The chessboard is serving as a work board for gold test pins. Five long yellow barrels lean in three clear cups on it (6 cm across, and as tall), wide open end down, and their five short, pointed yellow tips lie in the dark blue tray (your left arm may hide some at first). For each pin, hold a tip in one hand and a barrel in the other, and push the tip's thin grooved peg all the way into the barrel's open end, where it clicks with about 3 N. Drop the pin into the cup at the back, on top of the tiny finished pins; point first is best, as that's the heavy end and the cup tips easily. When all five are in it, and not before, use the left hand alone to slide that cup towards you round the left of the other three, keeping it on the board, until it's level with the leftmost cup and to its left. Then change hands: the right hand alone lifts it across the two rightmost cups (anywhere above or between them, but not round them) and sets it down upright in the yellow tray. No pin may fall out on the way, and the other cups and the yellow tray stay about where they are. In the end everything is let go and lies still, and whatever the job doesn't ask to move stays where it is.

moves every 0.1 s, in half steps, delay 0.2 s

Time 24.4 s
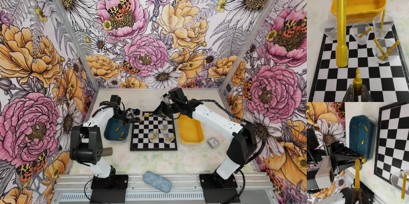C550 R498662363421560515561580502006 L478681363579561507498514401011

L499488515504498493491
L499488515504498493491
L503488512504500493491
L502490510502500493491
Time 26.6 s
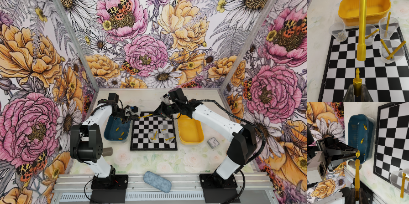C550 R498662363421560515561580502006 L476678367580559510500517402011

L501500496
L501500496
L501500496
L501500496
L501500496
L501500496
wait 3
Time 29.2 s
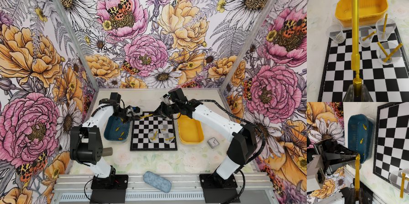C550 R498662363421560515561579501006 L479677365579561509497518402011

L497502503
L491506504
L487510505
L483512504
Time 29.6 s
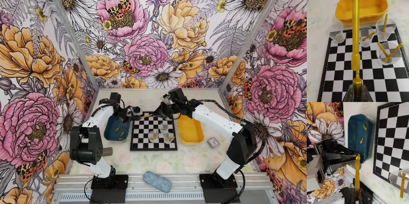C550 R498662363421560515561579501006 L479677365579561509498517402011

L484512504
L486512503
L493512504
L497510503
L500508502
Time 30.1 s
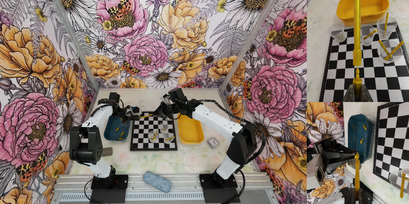C550 R498662363421560515561579501006 L478677365579561510498519402011

L500508502
L499508502
L497508503
L497508503
L497510503
L497510503
L499508502
L500508500
L500508500
L500506500
hold
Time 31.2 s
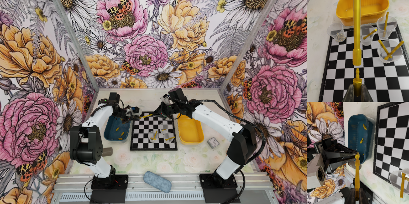C550 R498662363421560515561579501006 L478678365579561509498518402011

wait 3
L502496500
L504494499
L506492499499500496491
L508492500
L510490500
L512488499
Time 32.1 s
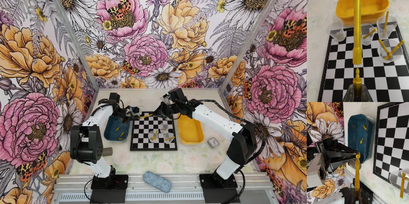C550 R498662363421560515561579501006 L478678366579560509498518402011

L510490500
L508490500
L508490500
L508490500
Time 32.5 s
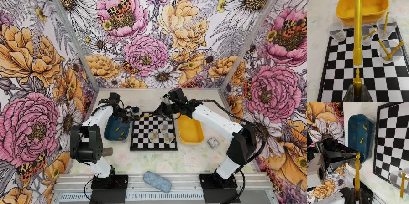C550 R498662363421560515561579501006 L478678366579560509498517401011

L508490498
L508490498
L506490501
L504490501
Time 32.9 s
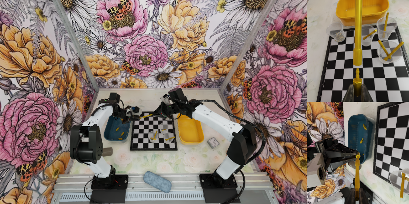C550 R498662363421560515561579501006 L478678365579560509498516401011

L502492501
L500492502
L500494500
L500494500
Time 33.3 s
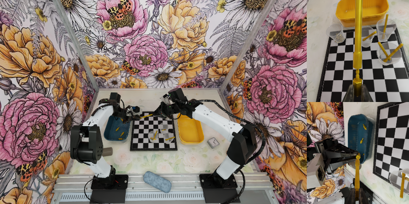C550 R498662363421560515561579501006 L478678365580560508499516401011

L500496500
L500496500
L500496500
hold
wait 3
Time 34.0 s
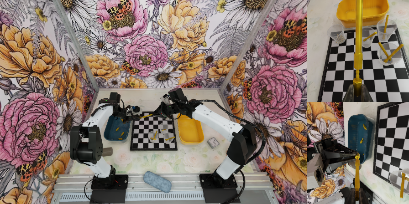C550 R498662363421560515561579501006 L479677366580560509499517401011

hold
L502500500
L504500499500502502491
L504498499
L504496499
L504498499
L504498499
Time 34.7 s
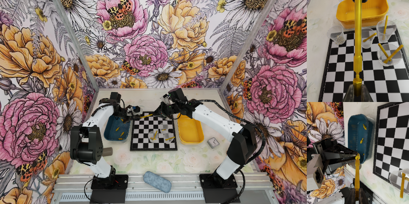C550 R498662363421560515561579501006 L479676365580559509497518402011

hold
hold
hold
hold
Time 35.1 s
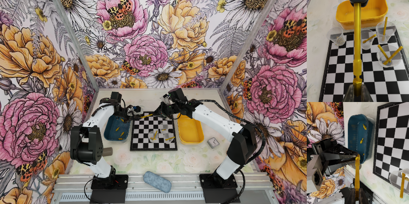C550 R498662363421560515561579501006 L480676365580559508497518402011

L502498500
L506494499499496502491
L510492498
L510492498
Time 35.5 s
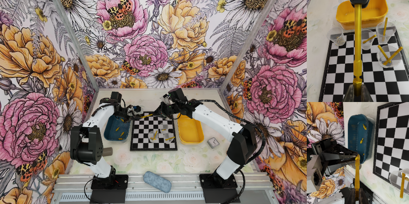C550 R498662363421560515561579501006 L481676365580559508498517401011

L512492499
L512492499
L512492499
L514490499
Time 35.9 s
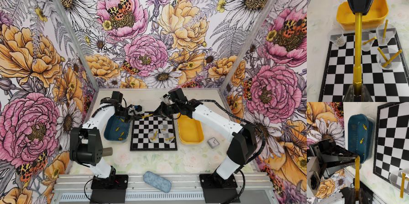C550 R498662363421560515561579501006 L482675365579560509499516401011

L514490499
L512488499
L512488499
L512488497503504497491
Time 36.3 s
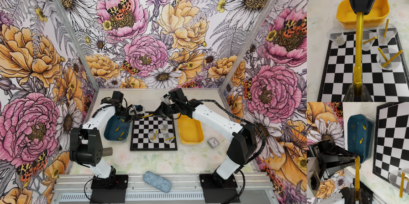C550 R499662363422560515561579501006 L482675365578562510500515401011

L512488497503504497515
L512488497503504495515
L512488497503504495512
hold
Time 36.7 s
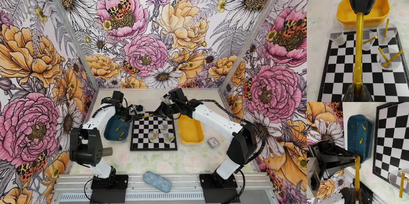C550 R499662363422560515561579501006 L484674364579561509499516401024

L493506504
L493508504
L470512505
L448514504
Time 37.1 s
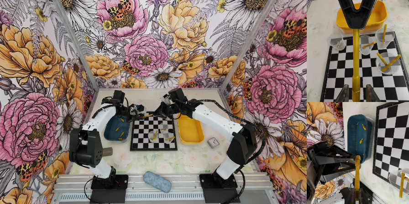C550 R499662363422560515561579501006 L485672364580560509498517402024

R517504512501500494495 L422522500497500505500
R535508525499500488495 L414532494496502507500
R537508524499500486495 L439534486493506506500
R553510539498500482495 L455544476489506515500
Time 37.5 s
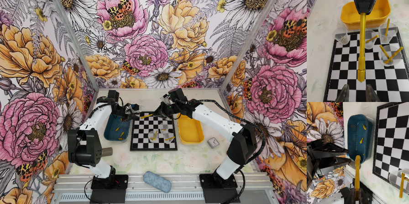C550 R499663363422561515562578502006 L474672366579560513501520402024

R566512542496498476495 L461548468488506526500
R570514543496498474495 L461552468487504530500
R578520541495496472495 L453560466487502538500
R580524534494494468495 L448564463486502543500
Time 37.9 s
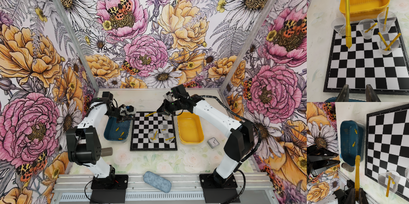C550 R507664371428568516569573501006 L469675365575565512499519402024

R577524531493494471495 L445564460486500543500
R582528532493496469495 L442566454484500543500
R584534531492496467495 L439564451484498545500
R581534528491496469495 L442562454484498543500
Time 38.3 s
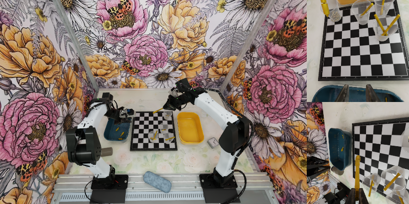C550 R518667379437576515577564502006 L463681362564576510496516401024

R581538528490496467495 L441562452484498543500
R585542527490496467495 L439564453484500545500
R578540524491496469495 L442562454484500543500
R558528509490498478495 L440564457487500546500
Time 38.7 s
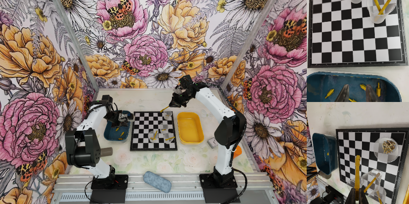C550 R528672387447584514585553502006 L457687358551586508495512401024

R537516493490498484495 L441562459487500546500
R521504485491498490495 L441560461488498544500
R513500487492498494495 L455544468490500533500
R512502489493500496495 L460540471489500531500
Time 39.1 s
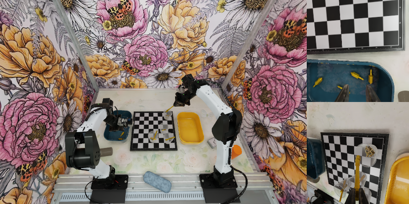C550 R534675389454588513589546502006 L451694354536593505494508400024

R512504489493500496495 L464536472490500527500
R510504491493500498495 L468538469488500528500
R507502494 L470536468488498526500
R503502497 L471532472490498525500
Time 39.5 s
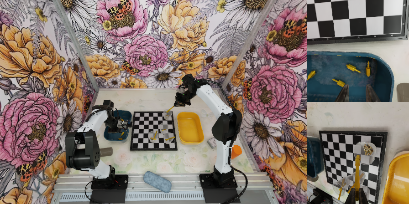C550 R535675388455589511589545502006 L447698353527596504494506400024

L471532472489498523500
L470532470489498523500
L473528472489500521500
L477524473490500517500
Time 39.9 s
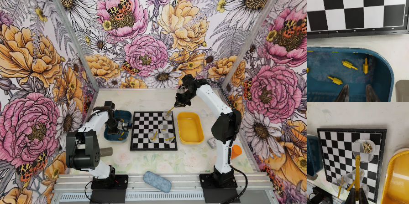C550 R535675387456589510590544502006 L445700352520598503494505400024

L479520474491500514500
L483520473491500513500
L483518473491500513500
L484516475491500513500
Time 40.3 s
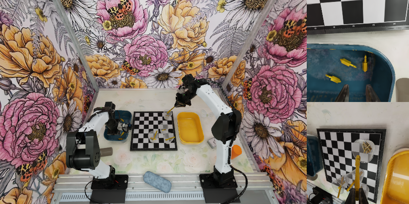C550 R536675387456589510590544502006 L444701352518598503494504400024

L486516475490500511500
L489512478490500509500
L492508483493500506500
L495504489495500503500
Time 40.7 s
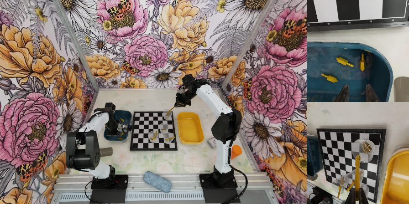C550 R536675387456589510590544502006 L443702350515599501494502400024

L498504490
L501500496
hold
hold
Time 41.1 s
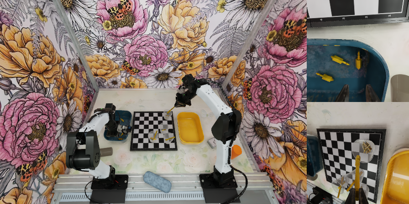C550 R536675387456589510590544502006 L442703349513599499494500400024

hold
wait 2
R498514499
R498528500
R498544499
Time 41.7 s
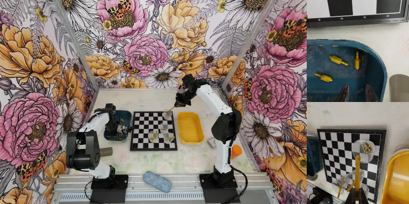C550 R535675388456589511590544502006 L442703348513599499494500400024

R497552497
R495548497
R494542499
R496524501
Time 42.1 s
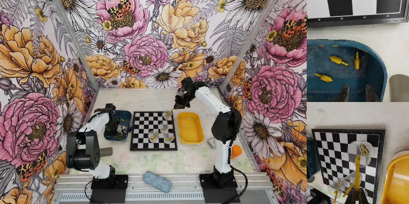C550 R535684388456589509590544501006 L442703348513599499494500400024

R496508501
R498498499504502501520
R499498494502502500520
R502498489500502500515
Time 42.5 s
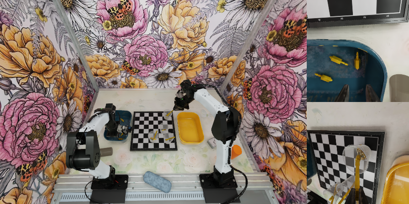C550 R535687389456589510590544502010 L442703348513599499494500400024

R502496489
R502494489
R501488494
R507462486
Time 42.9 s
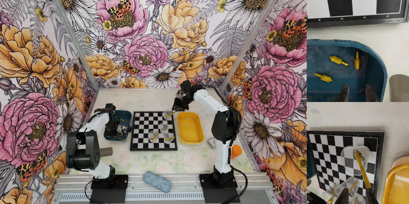C550 R535689389456589509590544501024 L442703348513599499494500400024

R514440480
R513450452499502502500
R511470427495506503500
R509492407493508506500
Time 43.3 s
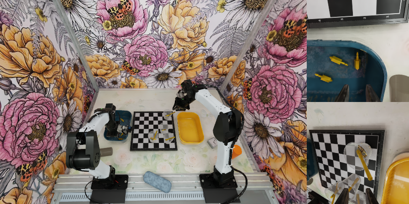C550 R536683386455589512589545501024 L442703348513599499494500400024

R501502436493506506500
R493504446496506507500
R491506447498508509500
R496514423496510509500
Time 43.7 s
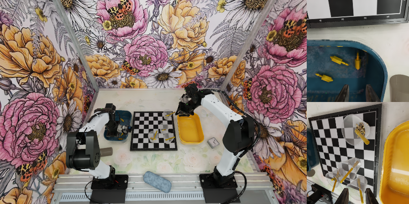C550 R538681373454588511588547496024 L442703349513599499494500400024

R494502440498506509500
R489500447500508510500
R489510447498508511500
R491524428494510510500
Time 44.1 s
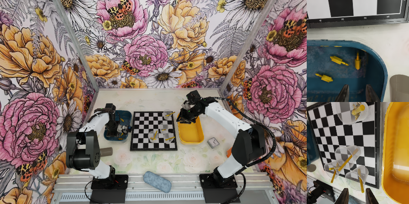C550 R539681361451587511586550492024 L442703349513599499494500400024

R491516445496508509500
R487518462498508509500
R486522477500506508500
R486530477498506507500
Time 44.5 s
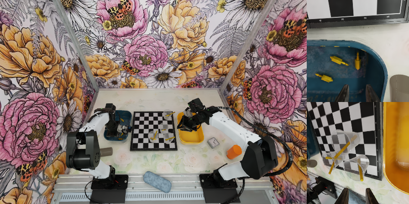C550 R538684350449585511584552487024 L442703349513599499494500400024

R487526479499506506500
R487518487499504506500
R487512491
R488512495
